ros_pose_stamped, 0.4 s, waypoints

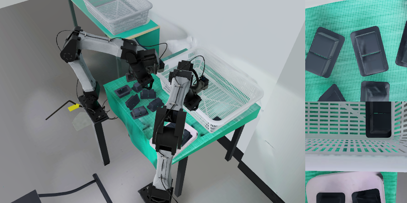R 329 -69 191, 42 -1 -91, 9 -100 5, 46. L 253 177 157, 33 -1 -95, -11 -99 -2, 47. Camera -263 -656 1124, 37 56 -74, 84 -55 0
right_pose: {position: {x: 0.3287, y: -0.0690, z: 0.1913}, orientation: {x: 0.975, y: 0.048, z: 0.216, w: 0.015}}
right_gripper: {position: 0.0460}
left_pose: {position: {x: 0.2532, y: 0.1770, z: 0.1573}, orientation: {x: -0.984, y: 0.058, z: -0.166, w: 0.003}}
left_gripper: {position: 0.0468}

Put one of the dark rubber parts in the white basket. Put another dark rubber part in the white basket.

right_pose: {position: {x: 0.2104, y: -0.0392, z: 0.1526}, orientation: {x: 0.975, y: 0.033, z: 0.221, w: 0.000}}
right_gripper: {position: 0.0475}
left_pose: {position: {x: 0.1389, y: 0.1634, z: 0.1207}, orientation: {x: -0.973, y: 0.078, z: -0.216, w: -0.009}}
left_gripper: {position: 0.0471}
